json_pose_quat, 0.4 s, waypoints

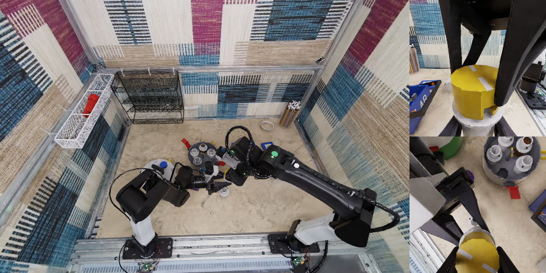R 221 -46 220, 28 37 -89, 79 -61 -1, 42. L 222 -39 169, 2 -100 5, -100 -2 1, 36. Camera -113 60 882, 63 -1 -78, -3 -100 -1
{"right": {"position": [0.221, -0.046, 0.220], "rotation": [0.108, -0.873, -0.427, -0.211], "gripper": 0.042}, "left": {"position": [0.222, -0.039, 0.169], "rotation": [0.509, 0.494, -0.481, 0.516], "gripper": 0.036}}

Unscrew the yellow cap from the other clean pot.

{"right": {"position": [0.218, -0.045, 0.221], "rotation": [0.167, -0.722, -0.647, -0.179], "gripper": 0.027}, "left": {"position": [0.219, -0.038, 0.170], "rotation": [0.513, 0.489, -0.486, 0.512], "gripper": 0.021}}
